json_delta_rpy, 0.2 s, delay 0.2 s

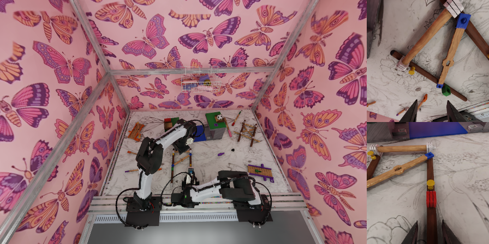R 150 35 23, 86 -4 -50, -5 -100 -1, 30. L 275 106 101, -10 19 -98, -78 -63 -5, 35. Camera -121 73 886, 64 0 -77, -2 -100 -1

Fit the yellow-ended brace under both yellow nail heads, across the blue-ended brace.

{"right": {"grip": 0.34}, "left": {"position": {"x": 29.8, "y": 43.5, "z": 13.8}, "rotation": {"roll": -4.0, "pitch": -4.0, "yaw": 11.8}, "grip": 0.39}}
